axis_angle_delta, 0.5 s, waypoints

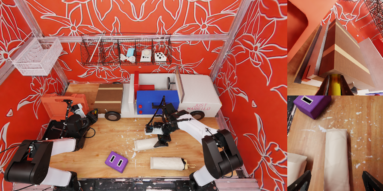R 229 -105 84, -10 60 -80, 99 14 -1, 87. L 386 246 126, 94 -24 -26, 2 -71 70, 18. Camera -127 -54 874, 65 1 -76, 0 -100 -1

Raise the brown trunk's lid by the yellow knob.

right position: -0.1 0.0 0.0; rotation: -0.95 -0.26 -0.17 0.2; gripper: 8.7
left position: -0.4 -0.2 0.0; rotation: 0.94 0.34 -0.06 6.1; gripper: 1.2
